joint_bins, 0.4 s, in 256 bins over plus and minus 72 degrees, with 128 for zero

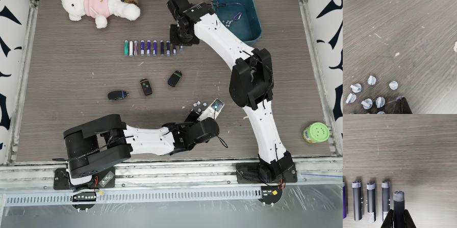R joints 31 142 129 -58 6 30, 491 -36 51, 33 9 -94, 0 -100 -9, 13. L joints -75 111 56 11 -25 -20, 194 -123 33, 57 -51 -64, -68 -74 -2, 2. Camera -44 26 861, 29 -2 -96, -3 -100 1

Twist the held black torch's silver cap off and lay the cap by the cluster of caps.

128 129 121 136 128 128 0 128 132 126 134 128 128 0
